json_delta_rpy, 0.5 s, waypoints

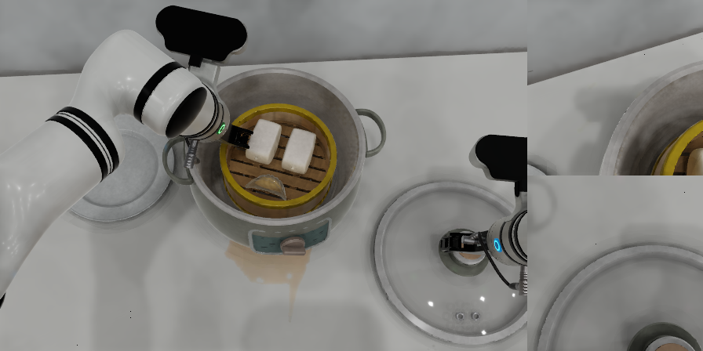R 324 -276 62, 27 -6 -96, -22 -98 0, 48. L 510 41 112, 36 -17 -92, -40 -92 1, 19. Camera 112 37 796, 44 -5 -90, -12 -99 0

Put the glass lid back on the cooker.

{"right": {"position": {"x": 0.7, "y": 1.5, "z": 30.0}, "rotation": {"roll": 0.0, "pitch": -0.4, "yaw": 0.5}, "grip": 0.04}, "left": {"position": {"x": -6.8, "y": 1.0, "z": 15.2}, "rotation": {"roll": 4.7, "pitch": -1.6, "yaw": -0.3}}}
